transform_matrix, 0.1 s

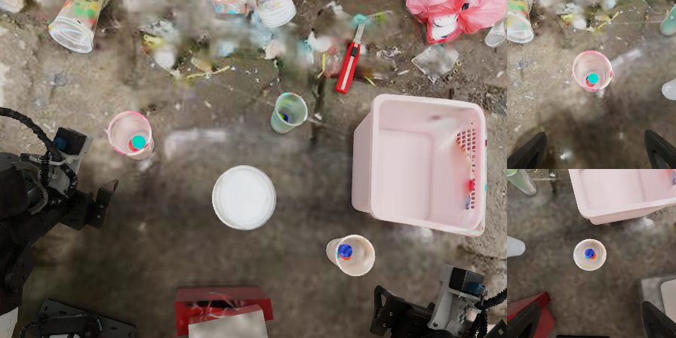R 275 -267 298, 47 2 -88, 1 -100 -2, 94. L 298 291 230, 62 -7 -78, -8 -100 3, 94. Camera 279 99 856, 20 -11 -98, 32 -93 17
right matrix: 0.883 0.010 0.470 0.275 -0.001 -1.000 0.022 -0.267 0.470 -0.020 -0.883 0.298; gripper: 0.094
left matrix: 0.782 -0.077 0.618 0.298 -0.041 -0.997 -0.072 0.291 0.622 0.031 -0.782 0.230; gripper: 0.094

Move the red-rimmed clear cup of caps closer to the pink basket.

left matrix: 0.595 -0.189 0.781 0.327 -0.129 -0.982 -0.140 0.293 0.794 -0.018 -0.608 0.230
